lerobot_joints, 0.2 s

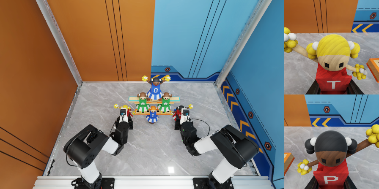R joints 31 97 21 60 30 9, 369 -182 88, 97 0 -25, 0 -100 0, 40. L joints -34 98 22 61 -32 -9, 370 165 95, 97 -2 -23, -2 -100 0, 40. Camera -122 63 883, 64 0 -77, 0 -100 0
{"right_j1.pos": 31.2, "right_j2.pos": 97.3, "right_j3.pos": 20.7, "right_j4.pos": 60.2, "right_j5.pos": 30.4, "right_j6.pos": 8.6, "right_grip.pos": 43, "left_j1.pos": -33.9, "left_j2.pos": 98.1, "left_j3.pos": 22.1, "left_j4.pos": 60.6, "left_j5.pos": -31.8, "left_j6.pos": -8.6, "left_grip.pos": 43}

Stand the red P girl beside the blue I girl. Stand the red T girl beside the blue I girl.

{"right_j1.pos": 33.6, "right_j2.pos": 99.4, "right_j3.pos": 23.4, "right_j4.pos": 58.9, "right_j5.pos": 33.3, "right_j6.pos": 9.7, "right_grip.pos": 0, "left_j1.pos": -35.7, "left_j2.pos": 100.4, "left_j3.pos": 24.7, "left_j4.pos": 58.7, "left_j5.pos": -34.5, "left_j6.pos": -9.7, "left_grip.pos": 0}
